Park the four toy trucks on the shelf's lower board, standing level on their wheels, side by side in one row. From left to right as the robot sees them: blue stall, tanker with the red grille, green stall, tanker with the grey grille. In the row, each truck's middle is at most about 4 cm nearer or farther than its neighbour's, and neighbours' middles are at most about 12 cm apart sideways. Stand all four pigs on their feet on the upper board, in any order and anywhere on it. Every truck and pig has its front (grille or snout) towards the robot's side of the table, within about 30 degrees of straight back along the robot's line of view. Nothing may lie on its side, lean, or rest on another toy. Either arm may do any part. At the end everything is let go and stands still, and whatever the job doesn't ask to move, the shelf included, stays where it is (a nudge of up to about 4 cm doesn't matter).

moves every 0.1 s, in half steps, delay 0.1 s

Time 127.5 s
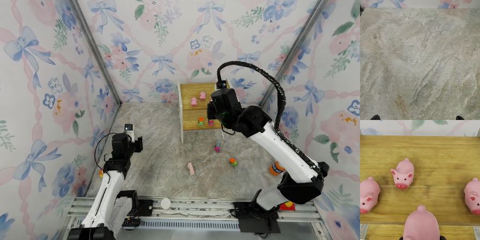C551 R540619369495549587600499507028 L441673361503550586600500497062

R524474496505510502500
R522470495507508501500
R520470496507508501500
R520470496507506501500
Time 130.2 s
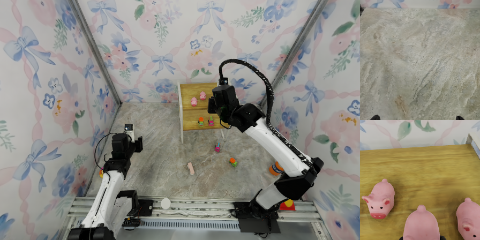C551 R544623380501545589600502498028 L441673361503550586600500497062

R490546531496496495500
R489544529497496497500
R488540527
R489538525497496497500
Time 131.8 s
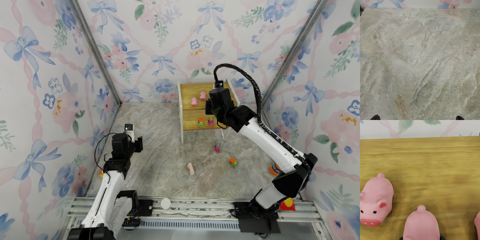C551 R542630385500547588600500500033 L441673361503550586600500497062

R502500499500500500516
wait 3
R501486493
R501474487
R501460467
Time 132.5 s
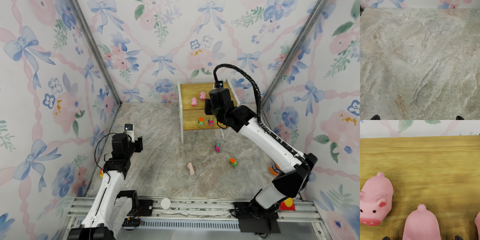C551 R542631385500547588600499500055 L441673361503550586600500497062

R502446449
R502444425
R505446408
R518458401502506504500
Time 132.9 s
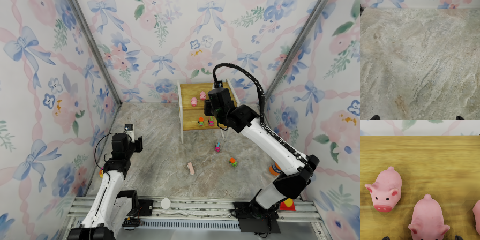C551 R540627379499548588600498502055 L441673361503550586600500497062

R525472402502510505500
R530514424499516503500
R532554442496518500500
R529580467495522498500
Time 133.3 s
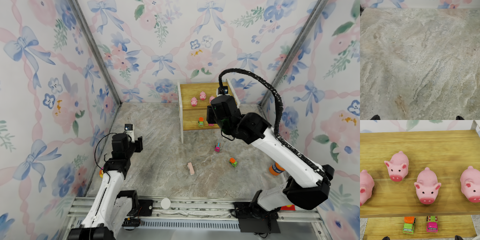C551 R541624366498547588600501502055 L441673361503550586600500497062

R525582482496522500500
R518570492502522504500
R517560495506520508500
R516556491508520509500
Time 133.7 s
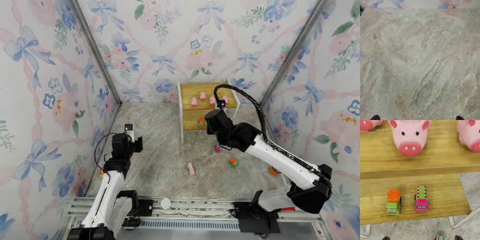C551 R545642363508553584600496494055 L441673361503550586600500497062

R515552489508520509500
R512552488510520509505
R513554485512520508505
R515556480514520507500
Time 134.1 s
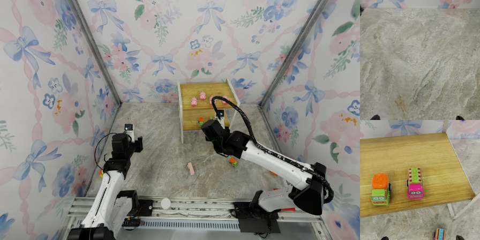C551 R546655361513554583599496487058 L441673361503550586600500497062

R516554476514520507500
R515550474517520508500
R517550473518520507500
R519552474518518505500
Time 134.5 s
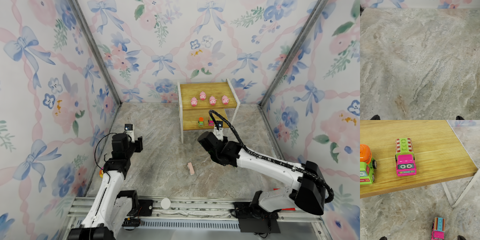C551 R548669357519552583598496480059 L441673361503550586600500497062

R520552476518518505500
R518554477517518504500
R516558478517516504500
R516564478515516500505
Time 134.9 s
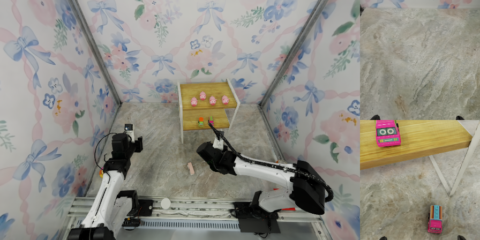C551 R550680353522549584597499475059 L441673361503550586600500497062

R519566479514514498505
R514540487513512499500
R512532488513510501500
R510524489513510501500
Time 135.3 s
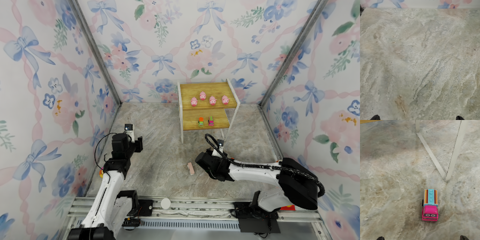C551 R552691350526547584596499471064 L441673361503550586600500497062

R514530487512508497500
R514528487508508494500
R513522490508508494500
R511516491508508494500
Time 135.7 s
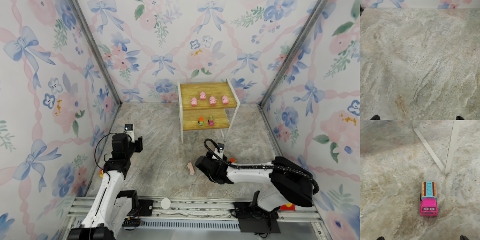C551 R553697349527545585595502469064 L441673361503550586600500497062

R513514490508506492500
R513508490508506492500
R513508490507504490500
R516510491507504490500
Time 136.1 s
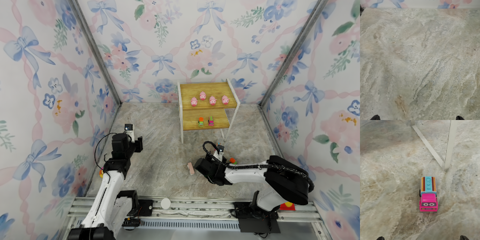C551 R553699348527545585595503468064 L441673361503550586600500497062

R518514490506506489500
R516510491506506489500
R512504493505504491500
R510496493505504491500
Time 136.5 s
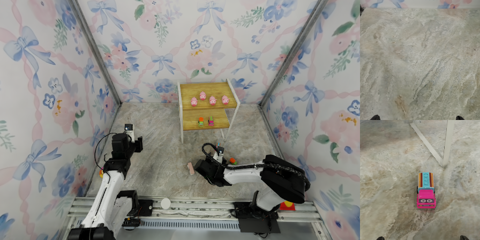C551 R554702347528544585594503467064 L441673361503550586600500497062

R512496493505504491500
R512496493504502489500
R512496493504502489500
R513496494504502489500
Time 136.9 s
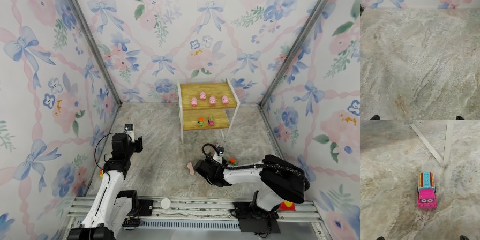C551 R553701347528543586594504467064 L441673361503550586600500497062

R513500494502502490500
R509502496499502494500
R505502498
hold
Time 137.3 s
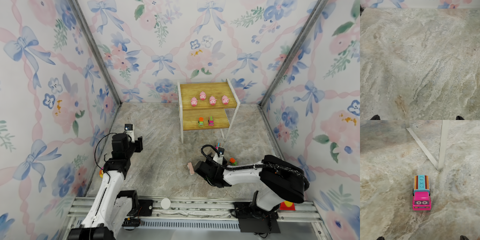C551 R555701347531541586594501466064 L441673361503550586600500497062

hold
hold
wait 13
R500502511
R504504520
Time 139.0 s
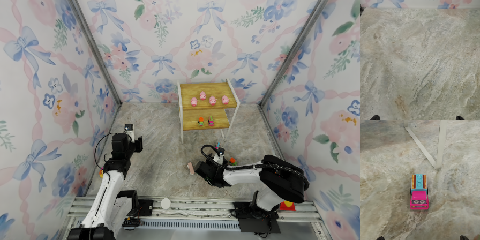C551 R555701346531541586594500465064 L441673361503550586600500497062

R508506527
R512512532499500498500
R514518531
R515524528496498495500
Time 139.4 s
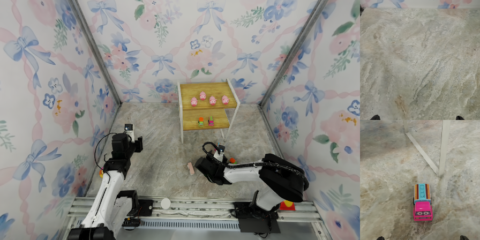C551 R556700351532540586593503464064 L441673361503550586600500497062

R514524527497496497500
R511524526
R511526526497494499500
R508526529
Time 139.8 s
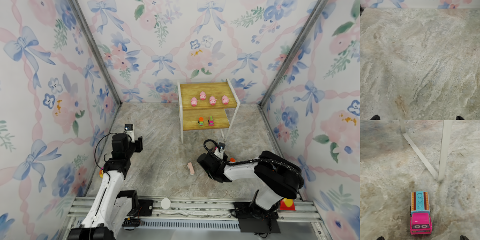C551 R558703355533540586593502463064 L441673361503550586600500497062

R508528529
R508530527
R507532525
R505532522
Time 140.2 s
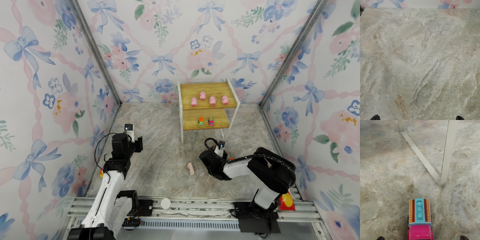C551 R560706360534540585593501463064 L441673361503550586600500497062

R503526516
R503522512
R502520510
R504522509
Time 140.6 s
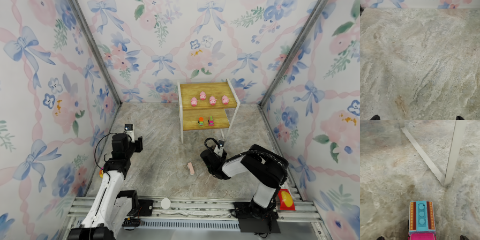C551 R560710363533540585593501464064 L441673361503550586600500497062

R505522507
R505520507
R505520507
R506516504
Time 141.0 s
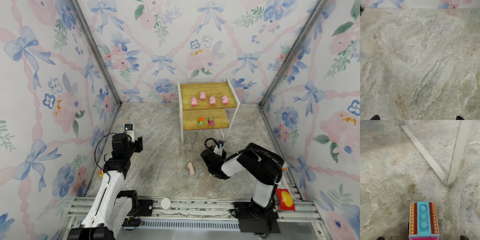C551 R561712364533540586593501464064 L441673361503550586600500497062

R504512500498498501495
R504508498500498500495
R504508498500498500491
R504508498498498501491
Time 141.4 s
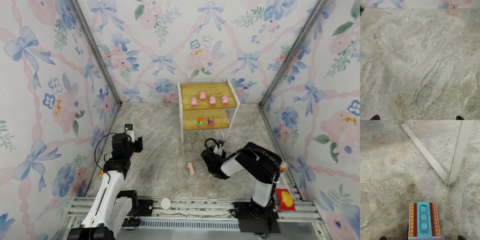C551 R561713365533540586593501464058 L441673361503550586600500497062

R504506498498498501491
R504506498498498501491
R504504498499498498491
R502504499500498500491
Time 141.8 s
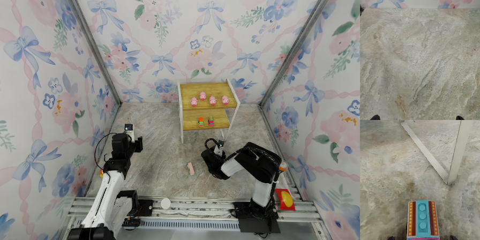C551 R561713365532540586593501464045 L441673361503550586600500497062

R500502500500498500491
R500502500500500500491
R500500500500500500491
R500500500500500500491
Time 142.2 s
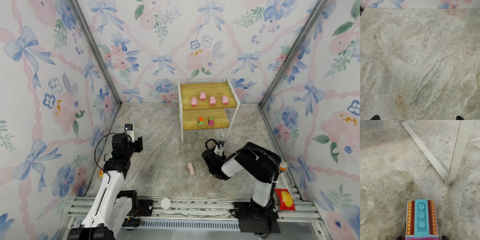C551 R561714365532540586594501465033 L441673361503550586600500497063

R500500500500500500491
R500500500500500500491
R500500500500500500495
R500500500500500500495
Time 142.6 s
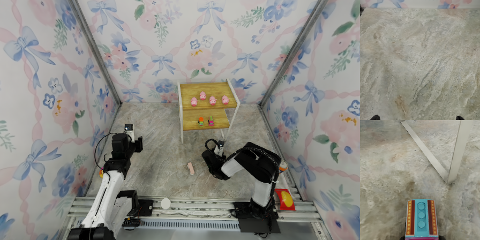C551 R561714365532540586594501465027 L441673361503550586600500497063

R500500500500500500495
R500500500500500500506
hold
hold
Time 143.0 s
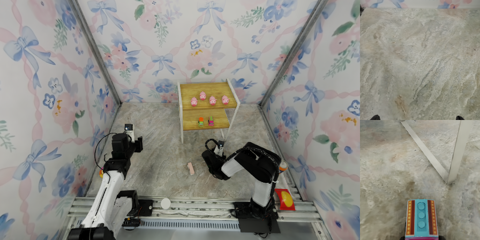C551 R561714365532540586594501465027 L441673361503550586600500497063

R500482500
R499464498
R491436495
R482412493503498501500
R456406495503494501500
R434412494504490498500
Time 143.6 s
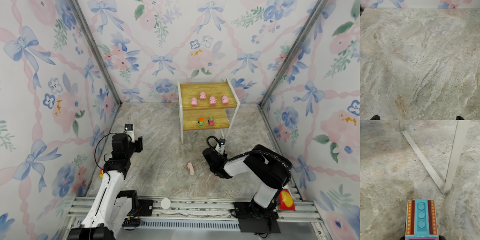C551 R562708364532541586594500465027 L441673361503550586600500497063

R425428494503488497500
R431438493504490494500
R432424495507490495500
R427404497509490496500
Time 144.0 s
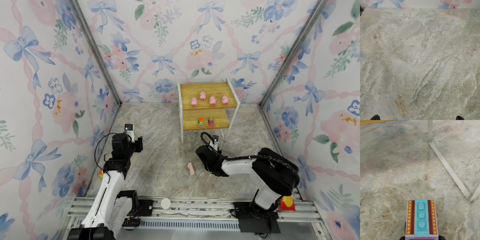C551 R549698364524540588596501474027 L441673361503550586600500497063

R428382499510490498500
R435368496510490498500
R449368494510492498500
R459374492508492494500
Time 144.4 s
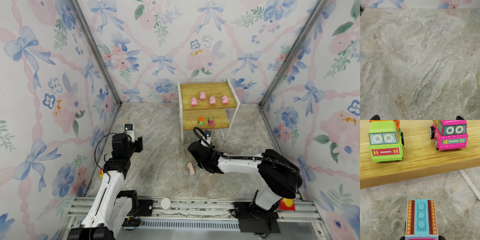C551 R535683365516537591598502482027 L441673361503550586600500497063

R466386491506492493500
R466394493506492493500
R465404496505490496500
R464412498505488498500
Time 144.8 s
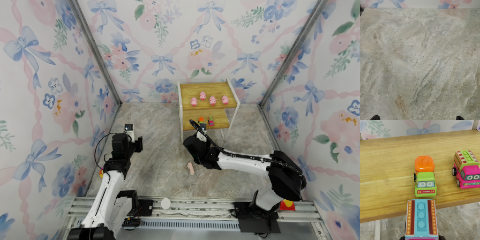C551 R528670365512535593599501487027 L441673361503550586600500497063

R468430501504488498500
R470448500502488499500
R471462499500490500500
R471470499500490500500
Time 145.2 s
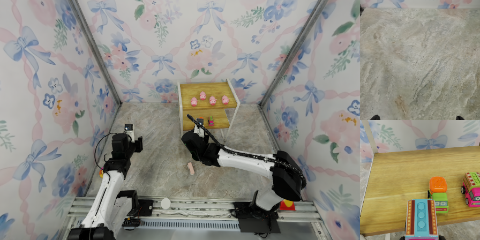C551 R524662367508534594600500491027 L441673361503550586600500497063

R476476500501492502500
R476482500501492502500
R475484502501492502500
R474484505502490504500
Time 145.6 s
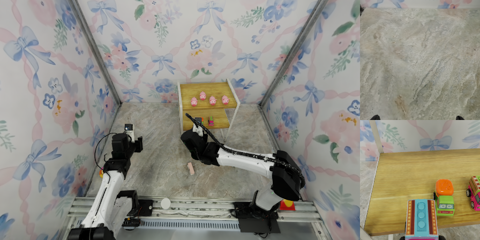C551 R522662367506535594600498494027 L441673361503550586600500497063

R476480504502492505500
R479474503503494507500
R484472503503498507500
R486472504503498507500
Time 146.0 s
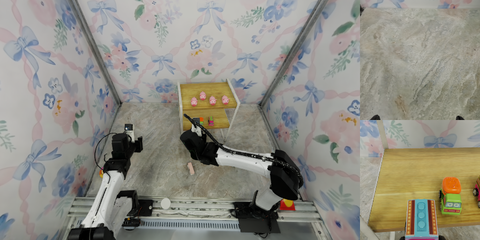C551 R521663367504536593600497497027 L441673361503550586600500497063

R488472503503498507500
R489474500503498507500
R492476501503500507500
R496482500
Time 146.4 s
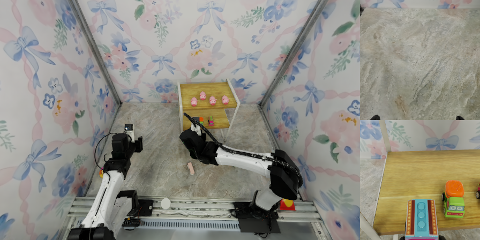C551 R519661368503535594600499497027 L441673361503550586600500497063

R497490497
R498496496
hold
hold
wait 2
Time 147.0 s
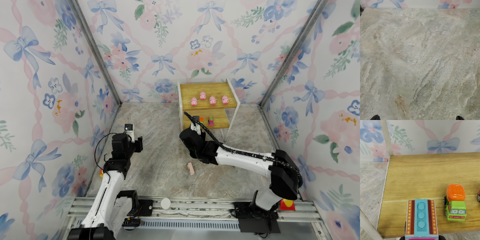C551 R519660368502534594600500498027 L441673361503550586600500497063

hold
hold
hold
R503510516
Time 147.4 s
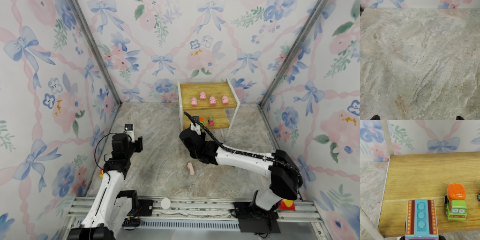C551 R519660368502535594600500498027 L441673361503550586600500497063

R503522531
R502538549
R502552558
R500552550
R499548542500496496500
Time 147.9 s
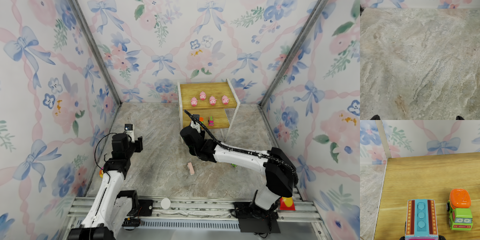C551 R519663373503534594600502496027 L441673361503550586600500497063

R498542536500496496500
R500544535
R503542527498496495500
R503540523498496495500
